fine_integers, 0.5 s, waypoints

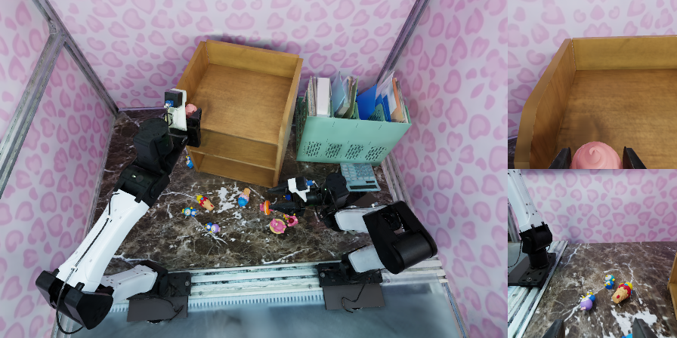R 203 -67 190, 0 100 0, 100 0 0, 47. L 376 141 403, 94 -29 -17, -30 -95 -1, 37. Camera -110 2 972, 47 -2 -88, -6 -100 -1
20340,-6714,19021,-12093,-12053,-12094,4733,37565,14089,40334,22463,-3533,18892,3661

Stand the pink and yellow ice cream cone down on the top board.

20338,-6710,19022,-12081,-12071,-12110,4782,43745,11541,37777,21990,-3629,18878,0
